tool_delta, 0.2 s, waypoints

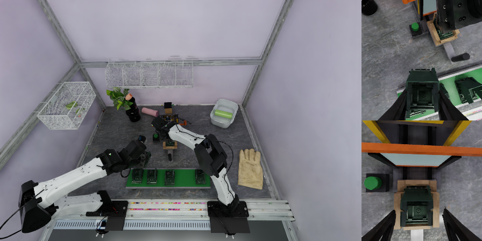R -81 787 510, 0 88 47, 100 -3 6, 71. L -215 730 349, 15 83 53, 96 1 -29, 46. Camera 884, -1 77 63, 100 2 0

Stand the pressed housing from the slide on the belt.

R498495513503502501501 L500500499501500500454
